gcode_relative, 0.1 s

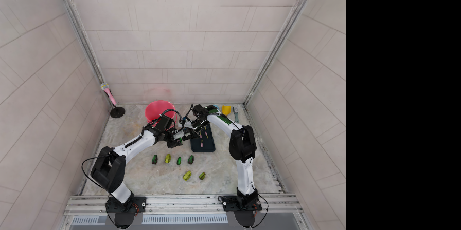R 315 -8 149, -36 72 -59, -91 -14 38, 5. L 306 17 145, 22 -63 -74, 97 19 13, 51. Camera -127 66 892, 65 -1 -76, -1 -100 0

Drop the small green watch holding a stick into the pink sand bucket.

T1 G91 G1 X0.0 Y0.0 Z0.0 A0.0 B0.0 C0.0 S0.0
T2 G91 G1 X0.0 Y0.0 Z0.0 A0.0 B0.0 C0.0 S40.6
